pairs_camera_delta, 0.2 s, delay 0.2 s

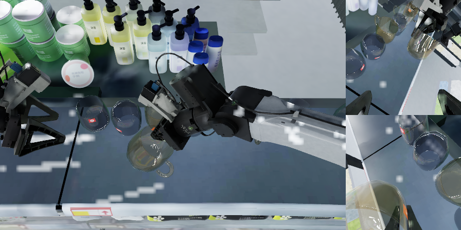R -38 44 624, -68 28 68, 44 -59 68, 11. L -241 24 542, 78 20 60, 46 46 -76, 92. Camera 709, 2 -49 -87

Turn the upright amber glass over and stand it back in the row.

R: position x=-10 y=+8 z=+4 rotation rx=+6.2 ry=+13.7 rz=-11.7 grip=-11 | L: position x=-45 y=+12 z=+23 rotation rx=+9.2 ry=-17.5 rz=+13.9
